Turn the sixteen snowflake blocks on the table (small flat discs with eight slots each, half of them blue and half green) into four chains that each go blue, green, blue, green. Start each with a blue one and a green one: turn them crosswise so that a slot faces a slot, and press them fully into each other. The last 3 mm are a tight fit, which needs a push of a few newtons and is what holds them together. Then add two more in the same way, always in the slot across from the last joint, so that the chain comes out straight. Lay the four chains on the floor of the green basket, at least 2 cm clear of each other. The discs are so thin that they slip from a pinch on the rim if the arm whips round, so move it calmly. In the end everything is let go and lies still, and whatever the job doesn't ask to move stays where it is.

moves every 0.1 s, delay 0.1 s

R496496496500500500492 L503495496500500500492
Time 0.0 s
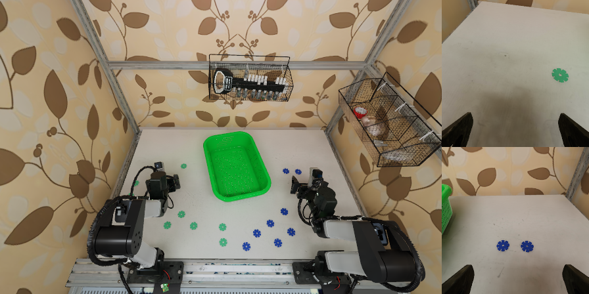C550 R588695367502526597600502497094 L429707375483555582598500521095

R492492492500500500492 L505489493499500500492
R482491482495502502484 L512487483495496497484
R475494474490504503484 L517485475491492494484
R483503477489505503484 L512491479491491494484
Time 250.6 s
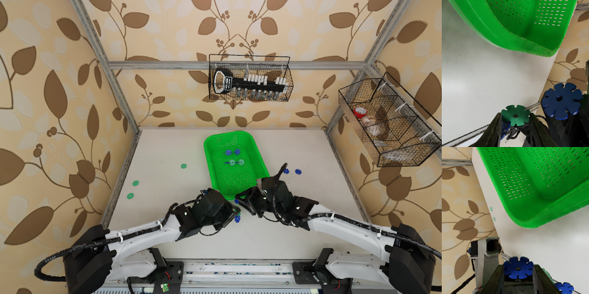C550 R511680334428557539548582467031 L512690325570564533554423534031

R505513496498501497490
R505513496498501497490
R505512497498501497490
R504508499
R502504500
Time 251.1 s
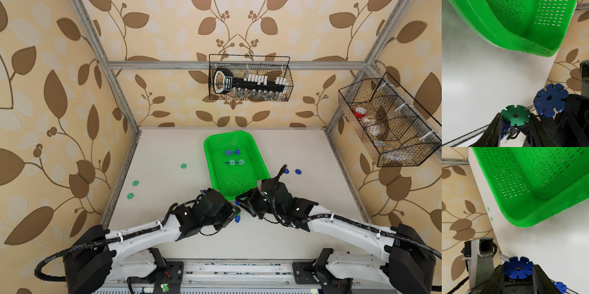C550 R512682333429559538549581467031 L512690325570564533554423534031

R502504500
R501503499
R501503499
hold
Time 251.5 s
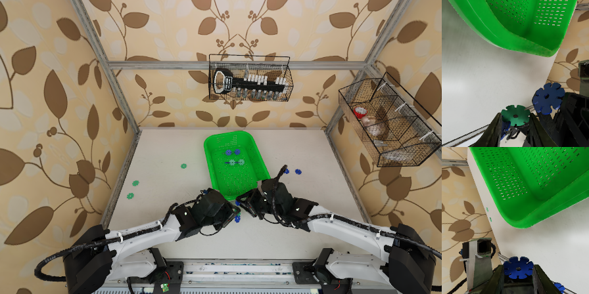C550 R513683333429560538549580466031 L512690325570564533554423534031

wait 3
R500502498
R499503497499500501490
R499503496
R499500497
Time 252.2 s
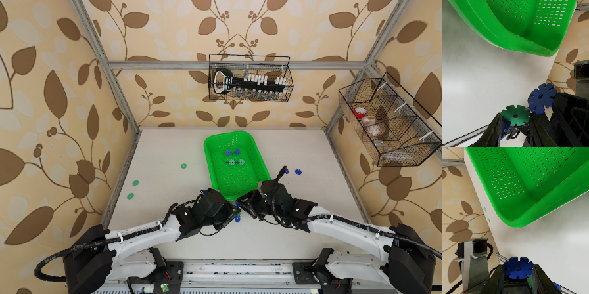C550 R513685333430561537550579465031 L512690325570564533554423534031

R498497498
R497495499
R497494499502500503490
R496494499502500503490
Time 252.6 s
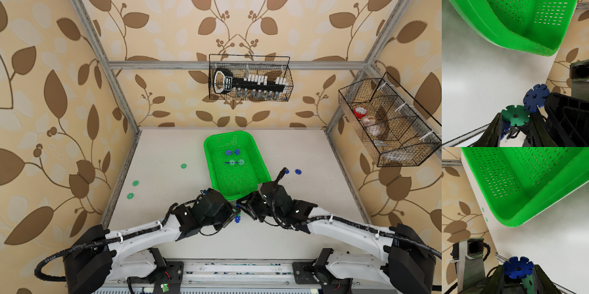C550 R513686332431562537550578464031 L512690325570564533554423534031

R496494499502500503490
R496494499
R495494498
R495493498
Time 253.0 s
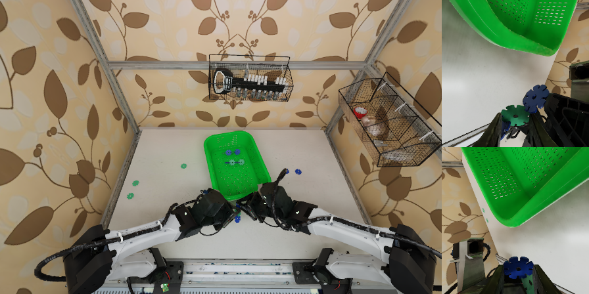C550 R513686332431561538550579464031 L513690325570564533554423534031

R495494497501498502490
R495494497501498502490
R495494497501498503490
R495494497501498503490
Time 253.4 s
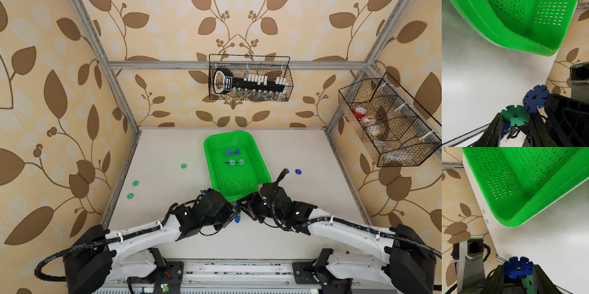C550 R513686331432561539550579464031 L512690325570564533554423534031

R495494497500498503490
R495494497500498503490
R495494498500498503490
R495494498500498503490
R495494498501498502490
R495494498501498502490
R496495498500498502490
R496495498
R497497498
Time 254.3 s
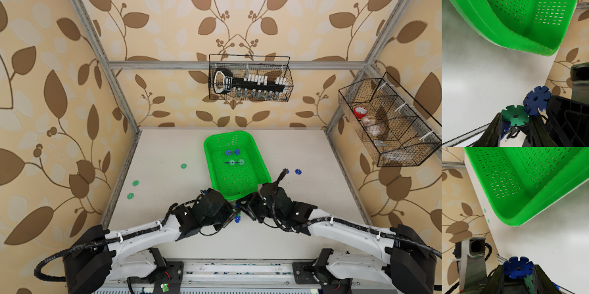C550 R513685331431560539549580465031 L512690325570564533554423534031

R499498499
hold
hold
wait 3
R500501499
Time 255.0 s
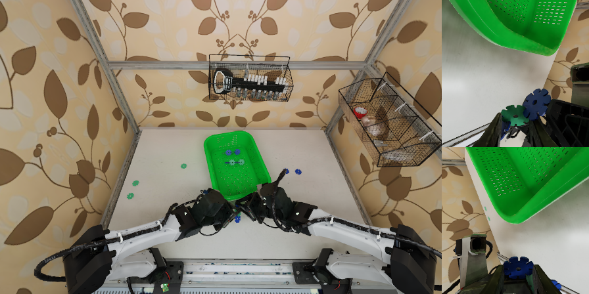C550 R512685331430560538549580465031 L513690325570564532554423534031

R501503497
R501504495
R501506493
R501508491499500500490
R500510490
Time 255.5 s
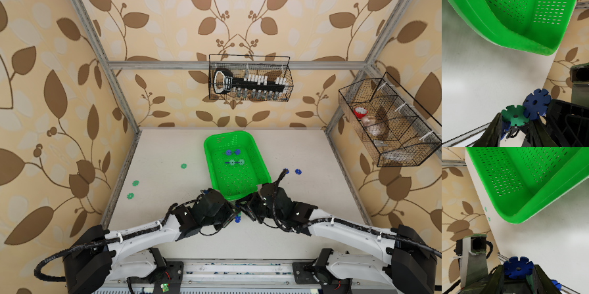C550 R512684330430560539549580465031 L513689325570563532554423533031

R500510490
R500510491
R500510491
R500510491498498500490 L499501502
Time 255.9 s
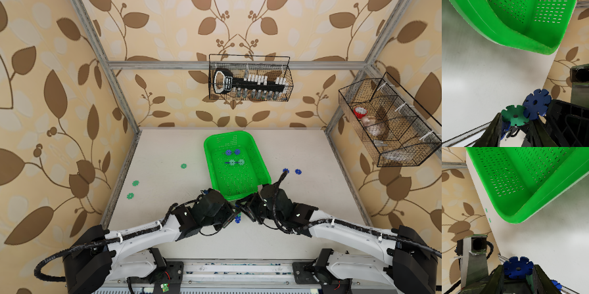C550 R512684330430560540548580464031 L513690325570563532554423533031

R500510491498498500490
R500510491498497500490
R500509492498497499490
R500508493498498499490 L500500502
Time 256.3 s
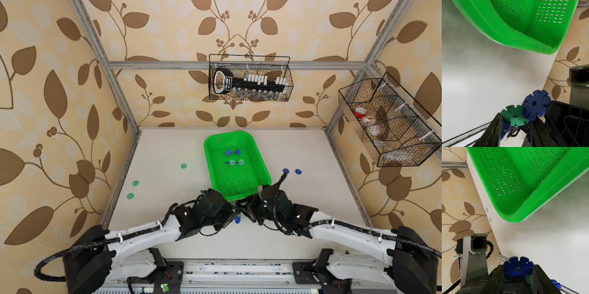C550 R512685330430559540547581465031 L513690324570564532555423534031

R500507493497498498490 L500499502
R500507494497498498490 L500499502
R501505496498498498490 L500499503
R501505496498499498490 L500498503
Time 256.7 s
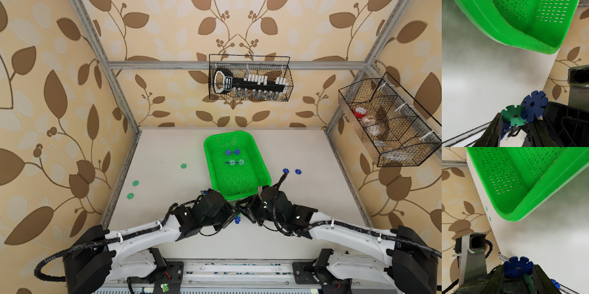C550 R512686329429559540547581465031 L513690324570564531555424534031

R501505496498499498490 L500499503
R501505496498499498490 L500499503
R501505496498499498490 L500498503
R501505496 L500498503
R500504497 L500498503
R500504497 L500498503
R500504497 L500498503
R500503497 L500498503
R500504497 L500498503
R500503497 L500498503
R500503497 L500497503
R500503497 L500497503
R500503498 L500497504
R500503498 L500497504
R500503498 L500497504
R500503498 L500497504
R500503498 L500497504
R500503498 L500497504
R500503498 L500497504
R500500502 L500497504
R500497505500499499490 L500497504
R500495507 L500497504
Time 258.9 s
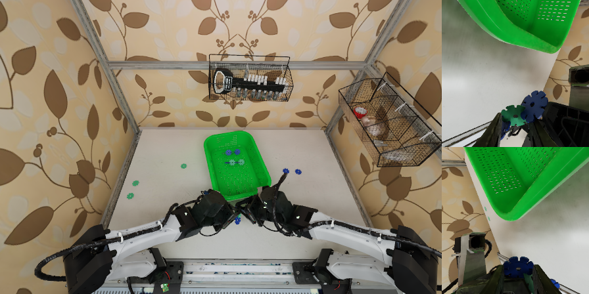C550 R512686329430559539548580464031 L513690324570564531555424534031

R500494509 L500497504
R500494509 L500497504
R500494508 L500497503
R500494508 L500498503501499499514
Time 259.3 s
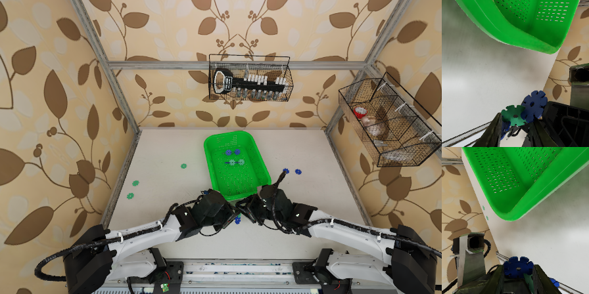C550 R512686329430561537550579464031 L513690324570564531555424534031

R500495507 L500498502501499499513
R500495507 L500498502501500499509
R500497505 L502496500
R500497504 L502496500
